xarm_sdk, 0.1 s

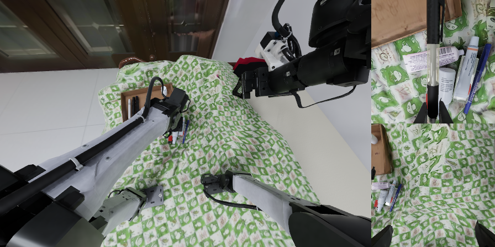R 278 -233 326, 46 1 -89, 0 -100 -1, 92. L 286 24 90, 25 -3 -97, -18 -98 -2, 12. Camera 89 17 568, 39 -13 -91, -15 -99 7
right.set_servo_cartesian([277.6, -233.4, 325.6, -179.4, -27.3, 0.0])
right.set_gripper_position(849)
left.set_servo_cartesian([286.2, 23.5, 90.2, -178.8, -14.7, -10.5])
left.set_gripper_position(108)

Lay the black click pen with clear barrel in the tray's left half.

right.set_servo_cartesian([277.7, -233.4, 325.8, -179.3, -27.4, -0.1])
right.set_gripper_position(850)
left.set_servo_cartesian([318.2, 51.4, 104.7, -180.3, -16.4, -9.6])
left.set_gripper_position(54)
